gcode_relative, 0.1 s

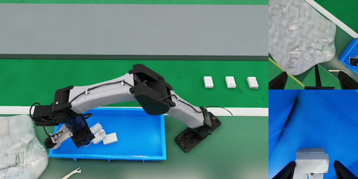R 245 66 42, 0 0 -100, 100 -7 0, 72. L 275 354 295, 44 0 -90, 1 -100 0, 92. Camera -88 72 800, 42 -32 -85, -60 -80 0

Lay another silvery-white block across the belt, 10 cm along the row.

T1 G91 G1 X-0.3 Y0.3 Z-0.3 A0.0 B0.0 C0.0 S71.3
